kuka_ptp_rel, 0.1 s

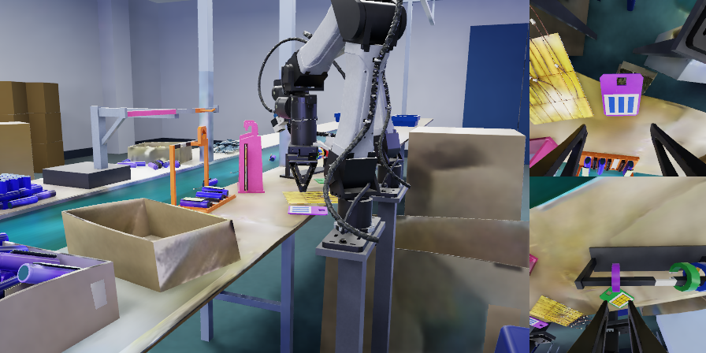R joints -22 103 83 -73 0 -5, 293 -341 105, -6 2 -100, -29 -96 0, 26. L joints -45 79 49 -59 0 118, 150 70 65, 0 -1 -100, -30 95 -1, 84. Camera -165 1025 258, 39 -90 -18, -92 -39 0

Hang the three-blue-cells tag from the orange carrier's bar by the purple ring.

R: PTP_REL {A1 0.04, A2 0.03, A3 -0.11, A4 0.22, A5 0.00, A6 0.03}
R: GRIP(27.0)
L: GRIP(85.0)
